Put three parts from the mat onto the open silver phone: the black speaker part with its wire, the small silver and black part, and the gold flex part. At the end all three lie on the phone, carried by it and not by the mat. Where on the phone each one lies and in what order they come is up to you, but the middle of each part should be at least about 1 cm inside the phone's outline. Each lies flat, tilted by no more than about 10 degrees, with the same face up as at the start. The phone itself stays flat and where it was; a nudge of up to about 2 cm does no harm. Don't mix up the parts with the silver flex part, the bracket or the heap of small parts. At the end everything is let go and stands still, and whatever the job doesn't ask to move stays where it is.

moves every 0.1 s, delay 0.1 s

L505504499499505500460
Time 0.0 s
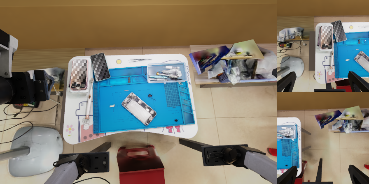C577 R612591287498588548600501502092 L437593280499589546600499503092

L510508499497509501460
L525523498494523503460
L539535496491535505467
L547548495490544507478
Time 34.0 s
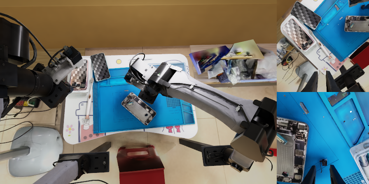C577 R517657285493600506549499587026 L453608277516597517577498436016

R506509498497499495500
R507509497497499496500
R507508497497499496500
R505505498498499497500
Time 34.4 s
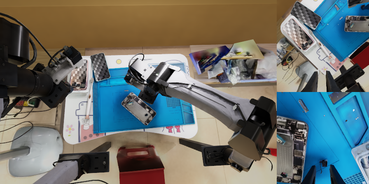C577 R517659284495600504548499588026 L453608277516597517577498436016

R503503499
hold
hold
hold
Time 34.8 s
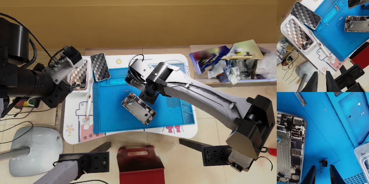C577 R518660284497600502547499588026 L453608277516597517577498436016

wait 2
R503504500499500499500
R505508499498500498500
R506512498498500497500
R506516497497500496500
R506516496497500497500
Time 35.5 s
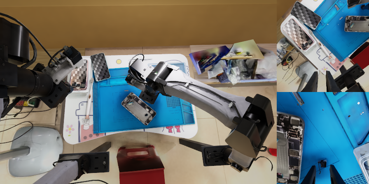C577 R519662284499600501547499588026 L453608277516597517577498436016

R505515496497500497500
R505511496498500498500
R504510496498500498500
R504509496
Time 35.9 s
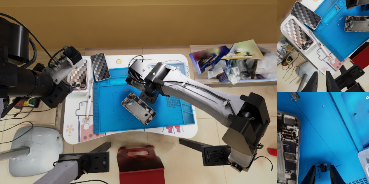C577 R519664284500600500547500588026 L453608277516597517577498436016

R504508496
R504508497
R504507497
R504507497
R504507497
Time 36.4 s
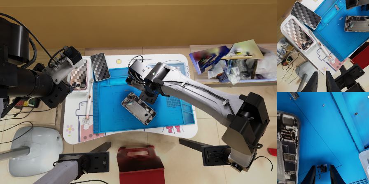C577 R519664284501600500547500588026 L453608277516597517577498436016

R503506497
R502504498
R502504498
R501502498
R501501499
R501501498500500500482
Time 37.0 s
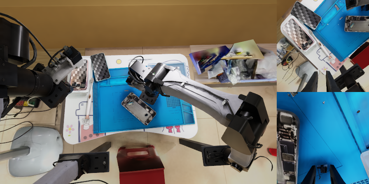C577 R520665283501600499547500588026 L453608277516597517577498436016

R501501498500500500482
R501501498499500500492
R500501497499500500494
R500501497499500501494
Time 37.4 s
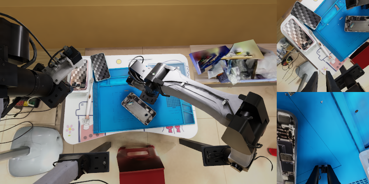C577 R520665284502600500547499588016 L453608277516597517577498436016

R500501498499500500494
R499494499500500502490
R498488500502500503490
R495480500503500505490
R493472500504500507490
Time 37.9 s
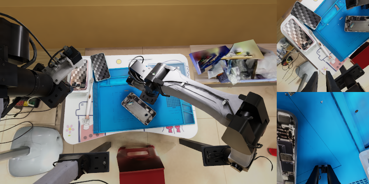C577 R520665284502600500547499588016 L453608277516597517577498436016

R482468490504500507490
R470465481505500508490
R462471473503500507490
R456476468502501505490
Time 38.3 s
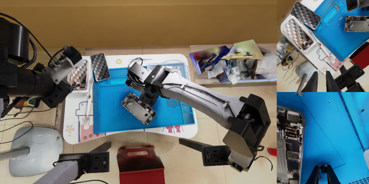C577 R517664279501600501546499589016 L453608277516597517577498436016

R463481476501502504490
R474492482500504501490
R489503489498504498490
R495505493498504498490
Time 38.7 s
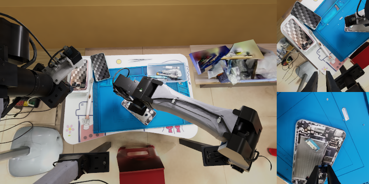C577 R508662272500600502545499589016 L453608277516597517577498436016

R495499497499503500490
R493495498
R493496498
R494497498500502501490
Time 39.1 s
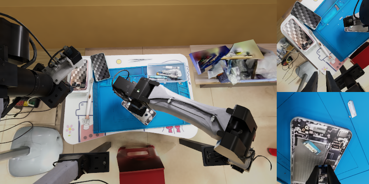C577 R508663272501600501546499589016 L453608277516597517577498436016

R494496498
R494497498
R494496498
R494497498
R494497498
R494497498
R496497498
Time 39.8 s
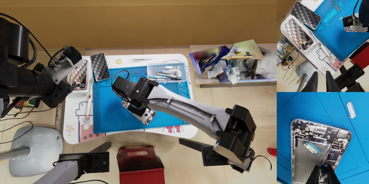C577 R507663272501600501547499588016 L453608277516597517577498436016

R498497499
R499497500
R499497501
R499498501
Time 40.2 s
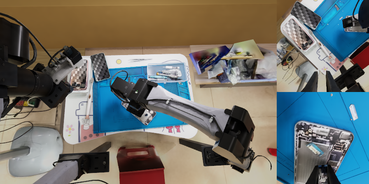C577 R507662272500600501547499588016 L453608277516597517577498436016

R500499500
hold
hold
R500500500499500500514
R501500500499500500507
